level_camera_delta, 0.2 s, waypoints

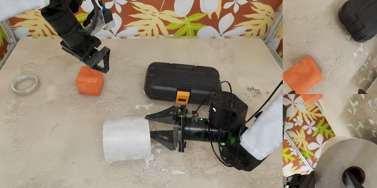R 29 456 283, -96 19 20, 6 86 -51, 45. L -130 390 454, 29 94 18, 72 -9 -69, 92. Camera 542, 1 76 65, 100 -1 0

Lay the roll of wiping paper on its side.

R499501500500500500513 L500500500500500500501
